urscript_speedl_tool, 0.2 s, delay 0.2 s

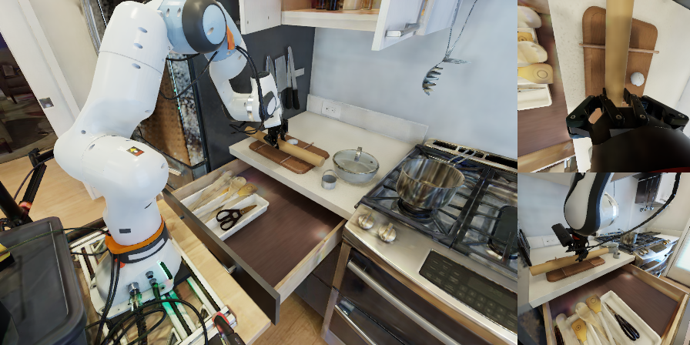R 80 562 1004, 24 94 24, 67 -34 66, 44. Camera 627, -2 58 81, 100 3 0

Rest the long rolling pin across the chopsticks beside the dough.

speedl(in_tool([-0.001, 0.003, 0.000, 0.00, 0.00, 0.00]), a=5)
rq_move(245)
